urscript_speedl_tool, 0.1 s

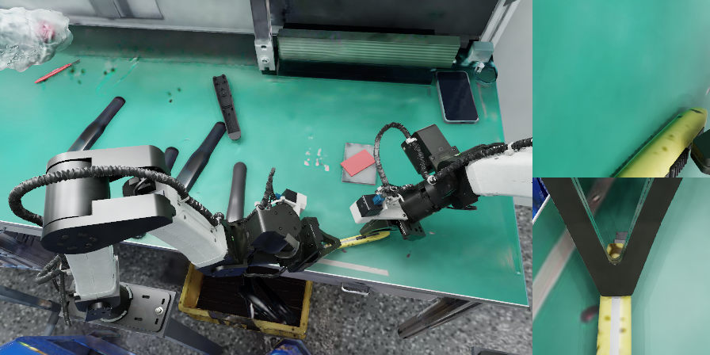R 129 684 274, -70 69 -16, -24 -2 97, 0. L 67 696 256, 82 53 22, 51 -85 14, 0. Camera 717, -8 86 51, 100 9 0

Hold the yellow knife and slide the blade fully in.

speedl(in_tool([0.019, -0.005, 0.026, -0.01, 0.02, -0.03]), a=5) # right
rq_move(255) # right
speedl(in_tool([0.000, 0.000, 0.000, 0.00, 0.00, 0.00]), a=5) # left
rq_move(255) # left
